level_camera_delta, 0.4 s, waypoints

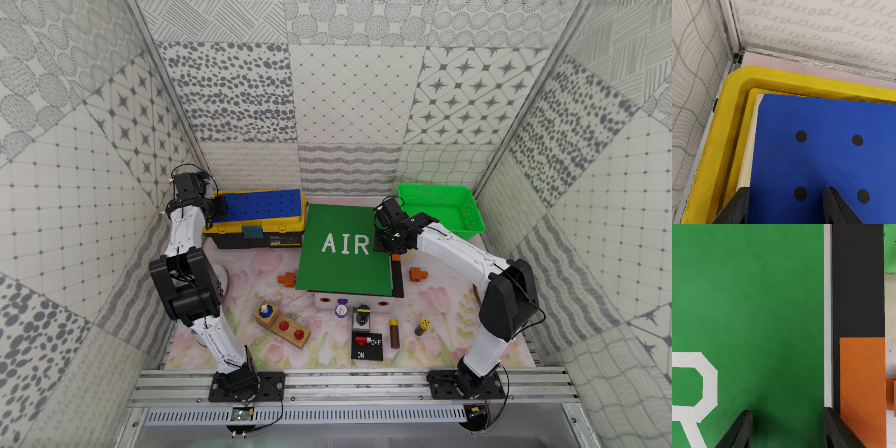R 169 731 511, -9 89 44, 99 13 -5, 45. L -388 690 629, -4 71 70, 98 -10 16, 47. Camera 886, 2 77 63, 100 -2 0

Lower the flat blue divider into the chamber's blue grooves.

R500500500500500500500 L518506482496492498499
